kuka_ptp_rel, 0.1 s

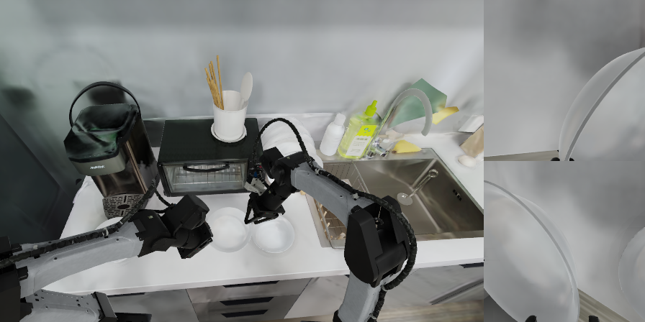R joints 29 105 86 -67 -31 9, 270 -61 140, -19 48 -85, 31 -80 -52, 33. L joints -48 76 48 -30 2 -80, 214 63 114, 33 -41 -85, 43 -73 52, 5. Camera -113 -20 813, 68 0 -73, 3 -100 3

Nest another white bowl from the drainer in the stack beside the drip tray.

R: PTP_REL {A1 -2.10, A2 -0.55, A3 2.27, A4 -2.01, A5 4.74, A6 -6.82}
R: GRIP(34.4)
L: PTP_REL {A1 2.96, A2 -2.81, A3 -1.75, A4 -1.96, A5 2.58, A6 3.54}
L: GRIP(0.0)
